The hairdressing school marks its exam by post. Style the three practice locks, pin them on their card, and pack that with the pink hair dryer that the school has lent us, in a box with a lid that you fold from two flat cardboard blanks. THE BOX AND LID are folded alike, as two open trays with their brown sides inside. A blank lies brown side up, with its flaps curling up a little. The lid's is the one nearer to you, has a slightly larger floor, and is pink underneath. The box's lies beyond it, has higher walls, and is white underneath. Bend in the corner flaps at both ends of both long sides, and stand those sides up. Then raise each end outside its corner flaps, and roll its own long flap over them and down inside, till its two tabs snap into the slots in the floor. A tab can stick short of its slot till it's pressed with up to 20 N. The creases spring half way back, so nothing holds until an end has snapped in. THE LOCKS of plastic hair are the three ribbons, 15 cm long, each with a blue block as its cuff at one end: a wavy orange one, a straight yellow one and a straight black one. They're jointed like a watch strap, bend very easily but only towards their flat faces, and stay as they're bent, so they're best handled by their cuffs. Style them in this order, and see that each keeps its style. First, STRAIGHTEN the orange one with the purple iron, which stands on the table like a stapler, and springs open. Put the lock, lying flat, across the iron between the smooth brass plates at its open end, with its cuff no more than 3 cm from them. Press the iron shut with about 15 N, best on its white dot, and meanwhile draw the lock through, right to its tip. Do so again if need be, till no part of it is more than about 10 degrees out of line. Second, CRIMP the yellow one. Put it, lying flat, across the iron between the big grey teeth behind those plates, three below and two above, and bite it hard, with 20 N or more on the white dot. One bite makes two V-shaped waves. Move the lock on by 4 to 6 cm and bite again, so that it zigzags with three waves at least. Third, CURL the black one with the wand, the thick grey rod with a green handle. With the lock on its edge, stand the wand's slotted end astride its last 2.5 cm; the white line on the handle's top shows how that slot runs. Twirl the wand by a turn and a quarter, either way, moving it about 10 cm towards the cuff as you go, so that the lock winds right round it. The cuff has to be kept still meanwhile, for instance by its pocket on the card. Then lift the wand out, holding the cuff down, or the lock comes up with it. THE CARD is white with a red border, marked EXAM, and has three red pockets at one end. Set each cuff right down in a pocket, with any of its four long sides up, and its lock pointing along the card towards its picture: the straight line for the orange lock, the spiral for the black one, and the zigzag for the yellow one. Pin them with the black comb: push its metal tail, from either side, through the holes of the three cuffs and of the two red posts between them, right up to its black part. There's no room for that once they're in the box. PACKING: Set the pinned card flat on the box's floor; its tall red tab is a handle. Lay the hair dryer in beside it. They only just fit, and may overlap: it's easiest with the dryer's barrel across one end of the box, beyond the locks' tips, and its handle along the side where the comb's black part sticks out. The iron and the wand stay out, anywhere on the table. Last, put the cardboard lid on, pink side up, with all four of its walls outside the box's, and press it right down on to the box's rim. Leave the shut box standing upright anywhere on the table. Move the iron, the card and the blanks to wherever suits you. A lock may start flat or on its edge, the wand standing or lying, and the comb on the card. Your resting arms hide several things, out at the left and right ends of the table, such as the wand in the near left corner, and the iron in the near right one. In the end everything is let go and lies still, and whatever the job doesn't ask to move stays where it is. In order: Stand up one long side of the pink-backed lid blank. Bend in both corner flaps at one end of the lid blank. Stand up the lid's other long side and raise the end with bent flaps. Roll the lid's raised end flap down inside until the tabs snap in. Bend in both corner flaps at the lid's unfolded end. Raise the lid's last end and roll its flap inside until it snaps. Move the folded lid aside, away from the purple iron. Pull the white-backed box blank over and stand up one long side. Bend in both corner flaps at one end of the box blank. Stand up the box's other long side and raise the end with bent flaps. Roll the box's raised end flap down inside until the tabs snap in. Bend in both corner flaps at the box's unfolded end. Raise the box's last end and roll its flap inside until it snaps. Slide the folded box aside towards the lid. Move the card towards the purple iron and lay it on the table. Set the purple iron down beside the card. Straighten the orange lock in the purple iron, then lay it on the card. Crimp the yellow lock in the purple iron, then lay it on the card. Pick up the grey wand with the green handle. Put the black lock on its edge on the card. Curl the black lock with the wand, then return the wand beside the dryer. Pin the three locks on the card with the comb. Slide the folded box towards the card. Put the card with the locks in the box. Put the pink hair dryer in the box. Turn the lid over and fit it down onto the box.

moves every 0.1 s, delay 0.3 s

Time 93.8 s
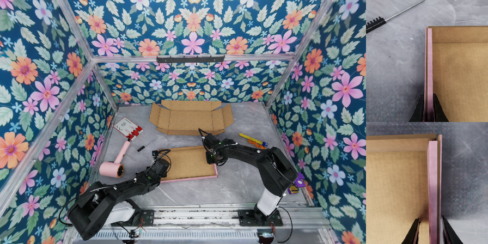C552 R540724350499598519600499507031 L460722343494573568600500509011

R500480497
R501470495
R500462494
R505463494 L488491503
R512469495 L477482506
R515478495 L474478506
R520481498 L474473508
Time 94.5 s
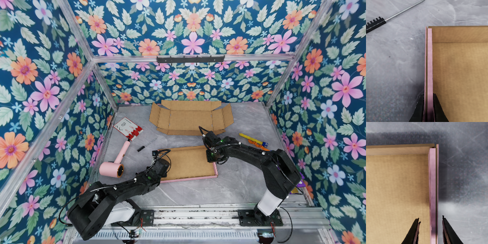C552 R539714350498598521600500507031 L458721343493573568600500509011

R524480501 L477471509501504499490
R521481502 L481472510501504499490
R521479503 L481469512502505498490
R521479503500497501500 L482467512501506499490
